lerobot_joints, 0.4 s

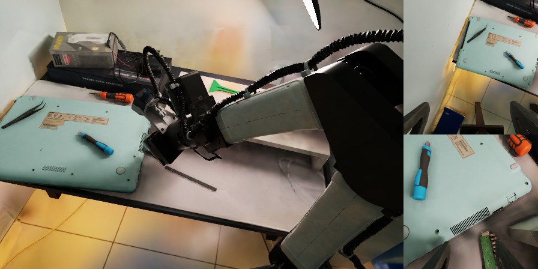R joints 26 91 40 1 -12 -15, 327 -31 44, 48 46 -75, 71 -71 1, 52. L joints 14 78 99 -84 5 12, 276 283 301, 45 3 -89, 2 -100 -2, 94. Camera -82 1 553, 62 -21 -75, -21 -97 10
{"right_j1.pos": 26.3, "right_j2.pos": 91.5, "right_j3.pos": 40.5, "right_j4.pos": 1.2, "right_j5.pos": -11.9, "right_j6.pos": -14.7, "right_grip.pos": 55, "left_j1.pos": 13.8, "left_j2.pos": 78.3, "left_j3.pos": 99.3, "left_j4.pos": -84.5, "left_j5.pos": 5.0, "left_j6.pos": 11.8, "left_grip.pos": 100}

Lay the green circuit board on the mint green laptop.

{"right_j1.pos": 22.7, "right_j2.pos": 88.0, "right_j3.pos": 37.6, "right_j4.pos": 2.9, "right_j5.pos": -16.3, "right_j6.pos": -17.3, "right_grip.pos": 57, "left_j1.pos": 13.8, "left_j2.pos": 78.3, "left_j3.pos": 99.3, "left_j4.pos": -84.5, "left_j5.pos": 5.0, "left_j6.pos": 11.8, "left_grip.pos": 100}
